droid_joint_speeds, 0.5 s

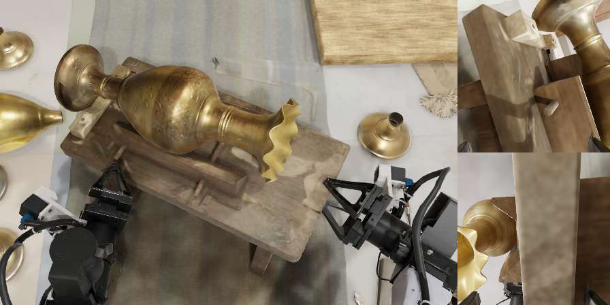R joints -36 72 48 -31 -85 37, 289 -189 256, 62 78 -7, -7 -4 -100, 71. L joints -6 41 34 -8 -5 -67, 303 173 264, 97 -1 -25, 22 -41 89, 80. Camera 4 -3 970, 45 -3 -89, -1 -100 3

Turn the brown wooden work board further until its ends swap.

[0.10, 0.48, 0.44, -0.21, 0.00, -0.25, 0.24, -0.27, -0.12, -0.31, 0.50, -0.16, -0.42, 0.12]
